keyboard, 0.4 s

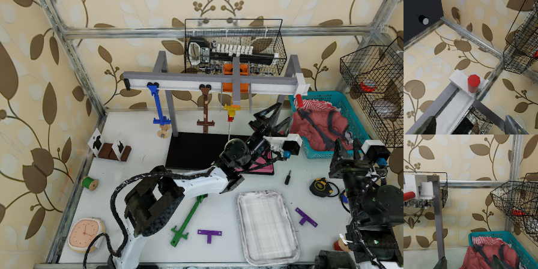R 373 513 375, 7 -18 98, 100 0 -7, 40. L 223 499 470, 67 -46 59, 61 79 -8, 64. Camera 881, -2 78 62, 100 2 0

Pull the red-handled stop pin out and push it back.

R> x1 L> d2 r2 w1 i1
